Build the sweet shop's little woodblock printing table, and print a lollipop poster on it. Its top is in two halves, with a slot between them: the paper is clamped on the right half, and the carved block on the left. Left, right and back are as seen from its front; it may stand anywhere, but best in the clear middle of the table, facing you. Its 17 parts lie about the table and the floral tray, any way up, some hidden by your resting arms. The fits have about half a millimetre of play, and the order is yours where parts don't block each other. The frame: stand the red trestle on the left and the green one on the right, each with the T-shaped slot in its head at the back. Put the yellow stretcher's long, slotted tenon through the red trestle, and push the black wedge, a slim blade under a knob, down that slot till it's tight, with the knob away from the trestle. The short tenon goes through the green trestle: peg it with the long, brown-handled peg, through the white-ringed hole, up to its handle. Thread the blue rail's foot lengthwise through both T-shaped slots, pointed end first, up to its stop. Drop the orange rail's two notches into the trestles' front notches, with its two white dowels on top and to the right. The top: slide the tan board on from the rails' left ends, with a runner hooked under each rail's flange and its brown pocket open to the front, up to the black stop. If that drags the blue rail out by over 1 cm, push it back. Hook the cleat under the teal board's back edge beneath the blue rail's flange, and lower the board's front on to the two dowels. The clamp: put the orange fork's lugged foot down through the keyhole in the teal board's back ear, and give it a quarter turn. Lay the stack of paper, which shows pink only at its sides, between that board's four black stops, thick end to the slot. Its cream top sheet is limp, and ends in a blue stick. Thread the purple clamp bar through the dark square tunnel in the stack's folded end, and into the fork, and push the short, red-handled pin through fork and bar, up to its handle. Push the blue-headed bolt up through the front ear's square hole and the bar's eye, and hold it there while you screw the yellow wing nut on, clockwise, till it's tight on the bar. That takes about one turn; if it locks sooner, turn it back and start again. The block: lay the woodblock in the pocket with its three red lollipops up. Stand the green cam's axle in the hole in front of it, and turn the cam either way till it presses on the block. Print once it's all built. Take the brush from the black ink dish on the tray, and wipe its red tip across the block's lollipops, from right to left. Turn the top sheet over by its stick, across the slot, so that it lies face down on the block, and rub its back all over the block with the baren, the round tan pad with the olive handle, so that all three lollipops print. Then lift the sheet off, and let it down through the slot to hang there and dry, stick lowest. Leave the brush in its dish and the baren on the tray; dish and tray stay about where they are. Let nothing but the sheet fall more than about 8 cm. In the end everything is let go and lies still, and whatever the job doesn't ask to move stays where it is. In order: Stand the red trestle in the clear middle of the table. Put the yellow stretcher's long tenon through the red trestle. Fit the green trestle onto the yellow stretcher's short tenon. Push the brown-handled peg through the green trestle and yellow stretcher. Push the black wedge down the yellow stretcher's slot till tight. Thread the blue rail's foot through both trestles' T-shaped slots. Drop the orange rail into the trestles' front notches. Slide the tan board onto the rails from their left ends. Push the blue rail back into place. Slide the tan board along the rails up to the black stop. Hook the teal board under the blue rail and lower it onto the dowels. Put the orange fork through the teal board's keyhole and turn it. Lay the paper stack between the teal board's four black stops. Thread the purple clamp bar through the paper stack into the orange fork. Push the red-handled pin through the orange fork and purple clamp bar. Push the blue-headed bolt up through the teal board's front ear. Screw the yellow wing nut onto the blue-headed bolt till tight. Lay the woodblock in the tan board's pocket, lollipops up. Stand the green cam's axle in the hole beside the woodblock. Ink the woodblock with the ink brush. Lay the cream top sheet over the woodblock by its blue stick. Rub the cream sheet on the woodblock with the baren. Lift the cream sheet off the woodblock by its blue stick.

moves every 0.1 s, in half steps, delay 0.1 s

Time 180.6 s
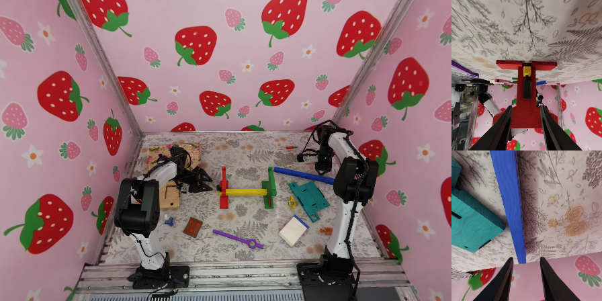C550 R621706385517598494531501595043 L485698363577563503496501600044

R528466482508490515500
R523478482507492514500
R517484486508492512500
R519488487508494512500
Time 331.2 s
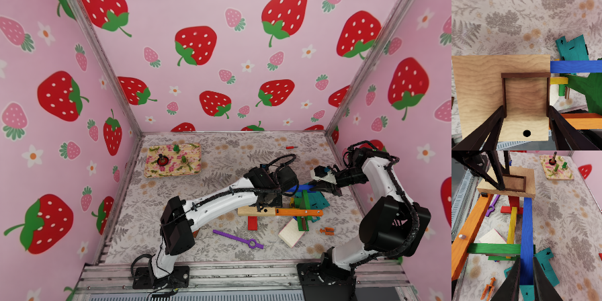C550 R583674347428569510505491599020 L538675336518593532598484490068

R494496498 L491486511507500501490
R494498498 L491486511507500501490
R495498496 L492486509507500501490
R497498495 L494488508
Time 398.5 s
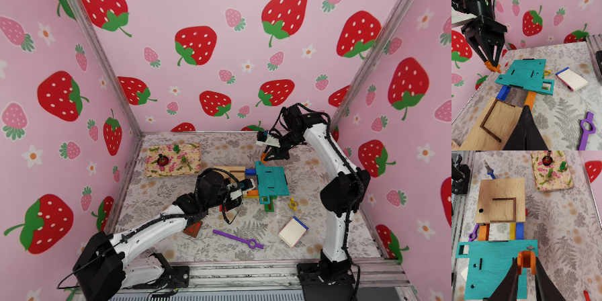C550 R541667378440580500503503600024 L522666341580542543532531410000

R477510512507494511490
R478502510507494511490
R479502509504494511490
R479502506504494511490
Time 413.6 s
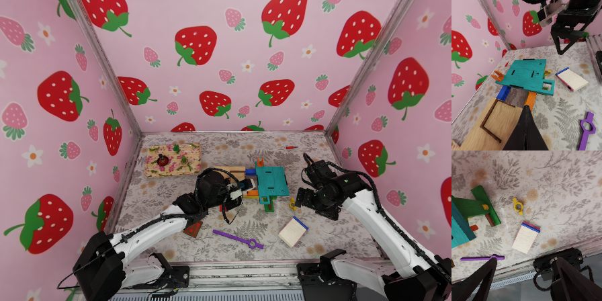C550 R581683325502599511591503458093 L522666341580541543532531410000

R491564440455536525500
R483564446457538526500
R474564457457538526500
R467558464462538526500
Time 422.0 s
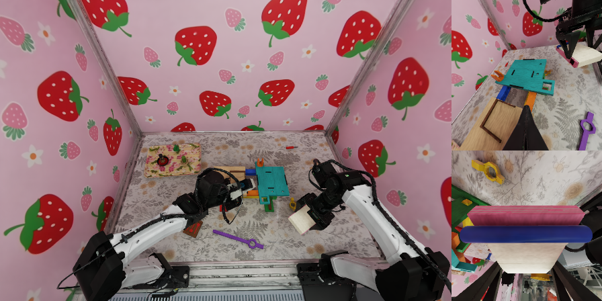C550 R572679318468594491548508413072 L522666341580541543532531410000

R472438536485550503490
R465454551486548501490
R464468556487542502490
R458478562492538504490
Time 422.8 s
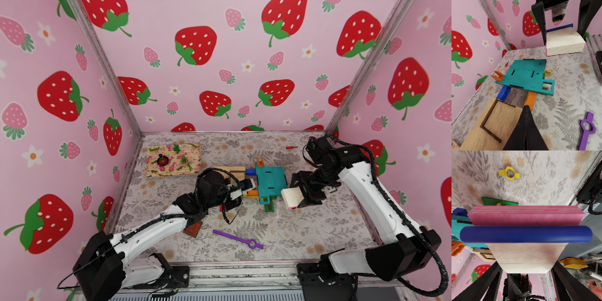C550 R561665335464593497513502401072 L522666341580541543532531410000

R444502591503524503490
R443506593504520501490
R443508593506518502490
R448512587506516502490
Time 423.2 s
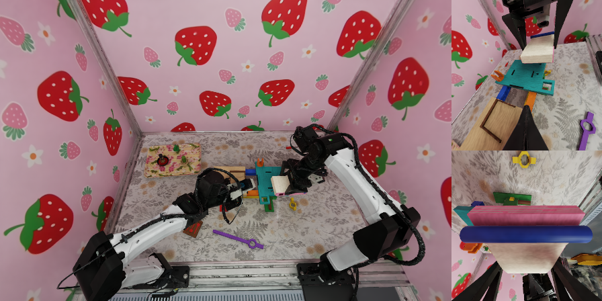C550 R552664348462593500505503400072 L522666341580541543532531410000

R462512567504512501490
R466518553501508498490
R470524542498504496490
R476524532497502495490
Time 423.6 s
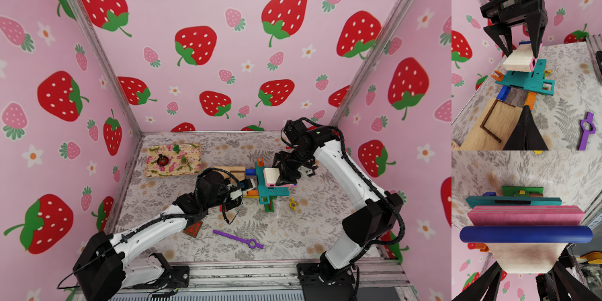C550 R547666355462592502501502400072 L522666341580541543532531410000

R478530529497502495490
R482530524498502493490
R483528523500502494490
R486530522
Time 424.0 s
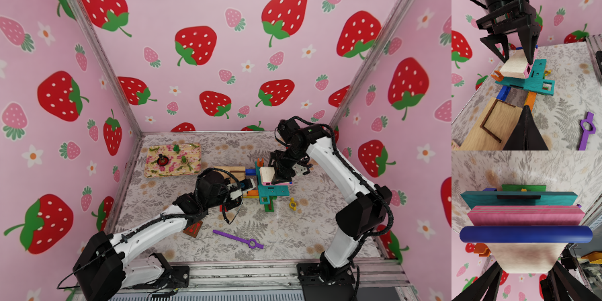C550 R545668357464593499501499400072 L522666341580541543532531410000

R492530519
R493532518
R494538513
R495538512
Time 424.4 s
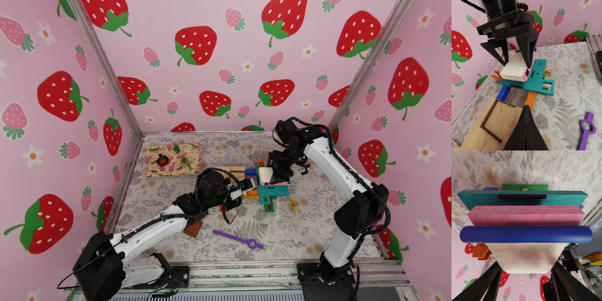C550 R544671358464593499501499400072 L522666341580541543532531410000

R494530513
R494520513
R495516512
R495516509
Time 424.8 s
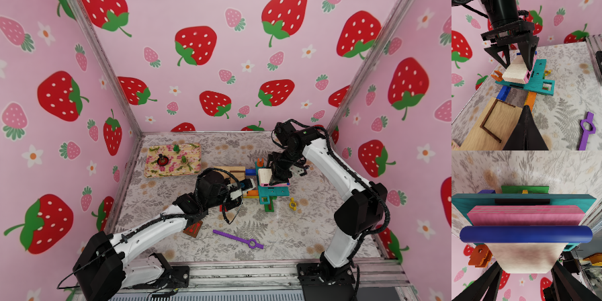C550 R544672358464593499501500400072 L522666341580541543532531410000

R495516509
R496516507
R496514507
R498510506
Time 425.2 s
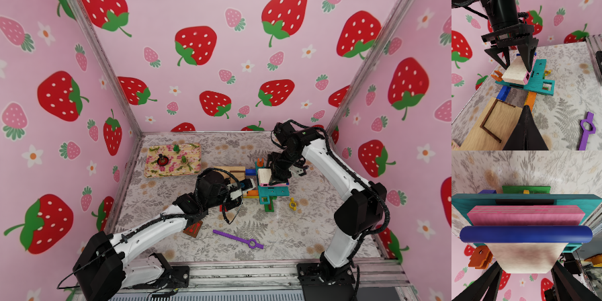C550 R544674359465594500501500400072 L522666341580541543532531410000

R497506503
R499504502
R500504500
hold
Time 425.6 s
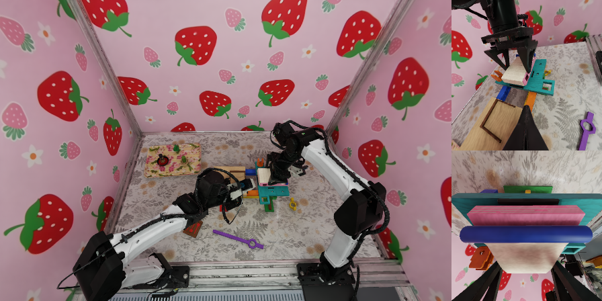C550 R544674360465594501500501400072 L522666341580541543532531410000

hold
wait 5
R497502497497500500490
R494504498
R494506498
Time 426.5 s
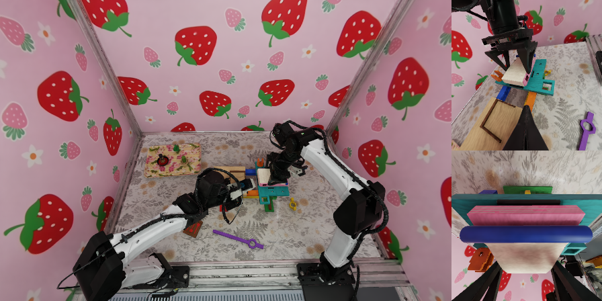C550 R544675360465594500500500400072 L522666341580541543532531410000

R493504496
R494502498
R494502498
R496502499
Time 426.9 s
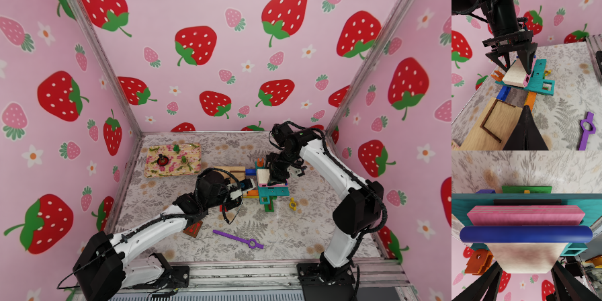C550 R543675359465594499500500400072 L522666341580541543532531410000

R496500499
R496500499
R496500499
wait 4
R500502500
R500506500
R500506500
R500506500
hold
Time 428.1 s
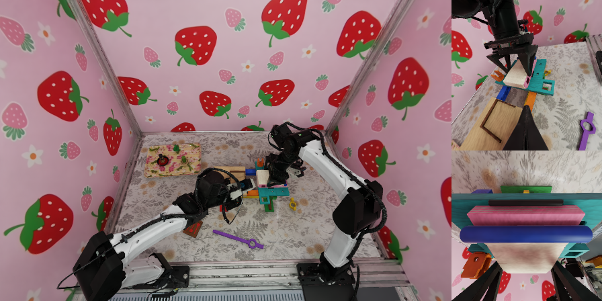C550 R543676359465594499500499400072 L522666341580541543532531410000

hold
hold
hold
hold
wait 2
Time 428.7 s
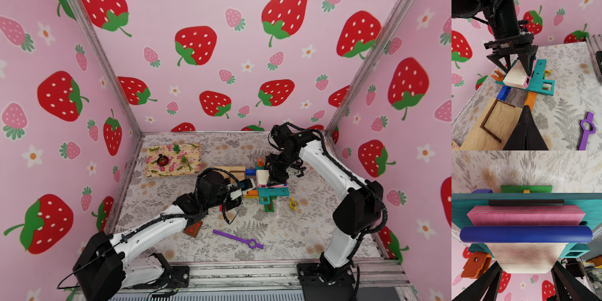C550 R543676359465594500500500400072 L522666341580541543532531410000

hold
R500502500499500502518
R500502500499500502518
R502502501500500500516
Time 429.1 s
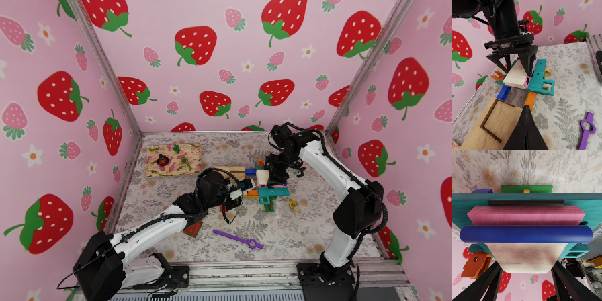C550 R543678359465594499500499400087 L522666341580541543532531410000

R499494504
R499492504
R499492504
R499492504
R499492504
R499492504
R499494504
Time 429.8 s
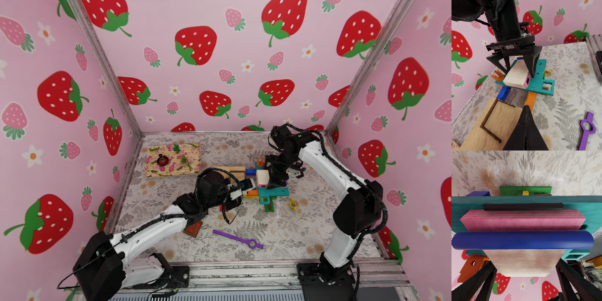C550 R543677359465594499500499400088 L522666341580541543532531410000

hold
hold
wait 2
R513476500 L482498524494502492500
R523450501 L464496548486504483500
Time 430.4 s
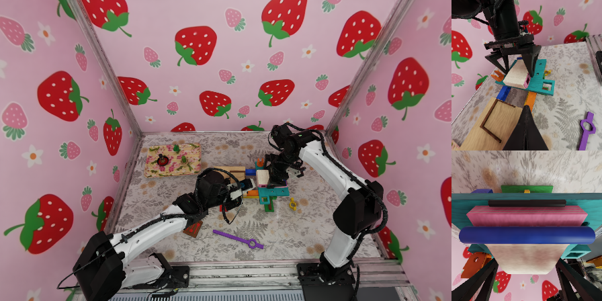C550 R543676360465594500500500400088 L521666342581541543532530410000

R523450498 L466496547487504481500
R521456484500488497500 L480492546484512476500
R516466466500478494500 L491484545482520469500
R508470457505466494500 L485480555481524463500
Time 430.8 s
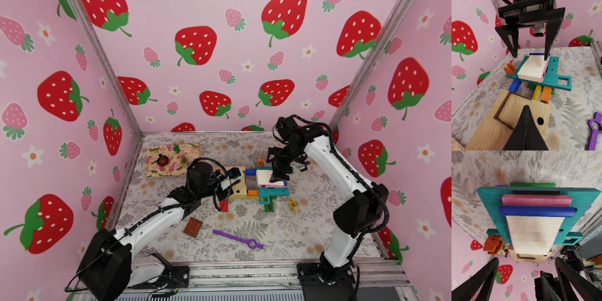C550 R544667360464593503503505400088 L514668353583538540535519408000

R500474453511460493500 L473472563483522462500
R499482457509466495500 L485466537490522468500
R496476452514460496500 L501466508498520477500
R497474451519456495500 L512470489502518486500
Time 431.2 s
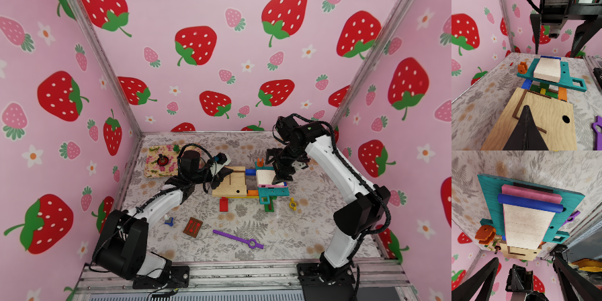C550 R543664356464593501519509402088 L508667363589529535534506406000

R497478445522450495500 L513478488502512491500
R496482442522448492500 L511484491501508493500
R497486445522448492460 L509488495500506494500
R496490449522446492460 L508490496500506497500
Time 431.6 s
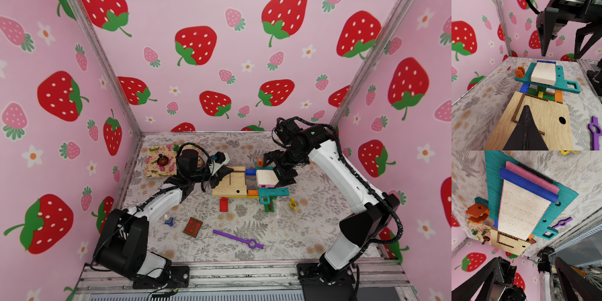C550 R541660349465594503542519411070 L509665362592526531531506405000

R497494451522446492464 L505492497
R499494452524446494485 L504496498
R500494453524446494492 L501504498
R499494455525446492500 L501508498
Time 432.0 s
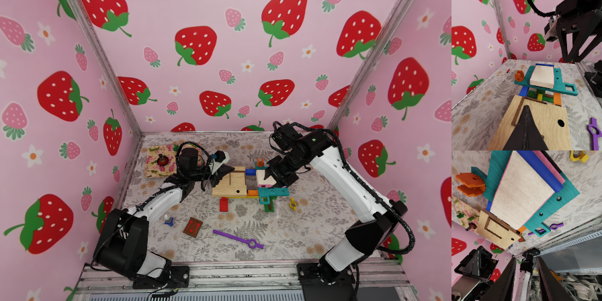C550 R540659341466594503563525427034 L509663362592524530529507405000

R499496457525446492500 L501506498
R498500459525446492500 L500506500
R499504460525446495500
R498504465525446495500
